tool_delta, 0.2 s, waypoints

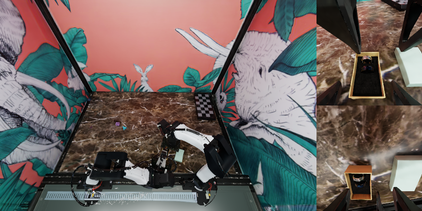R 84 814 315, 0 100 -3, 96 -1 -29, 62. L 44 848 272, 28 41 87, 95 2 -32, 77. Camera 874, 1 77 64, 100 -1 0

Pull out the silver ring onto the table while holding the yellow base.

R498489498501499502501 L492501499497497499499
